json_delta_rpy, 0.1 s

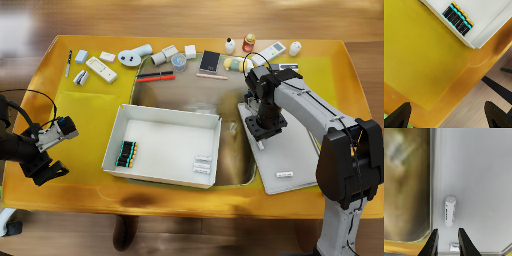R 366 -212 51, -12 -5 -99, 28 -96 2, 26. L 291 348 165, 16 -24 -96, -84 -54 0, 91. Camera 36 21 818, 44 -3 -90, -6 -100 0

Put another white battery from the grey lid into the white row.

{"right": {"position": {"x": -0.4, "y": -0.3, "z": 0.0}}, "left": {"grip": 1.00}}
